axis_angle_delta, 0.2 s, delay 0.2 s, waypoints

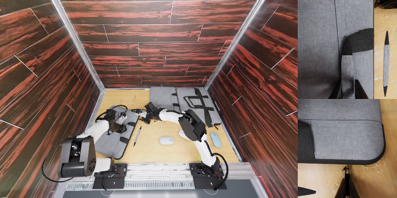R 356 119 17, 16 61 -77, 96 -27 -2, 8. L 256 257 44, 19 -35 -91, -36 -89 27, 19. Camera -46 59 801, 63 0 -78, -1 -100 -1

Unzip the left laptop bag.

right position: 2.9 -1.2 0.1; rotation: -0.01 -0.12 0.99 4.6; gripper: 0.0
left position: -0.4 1.3 -0.6; rotation: 0.95 0.11 0.28 4.1; gripper: 0.0
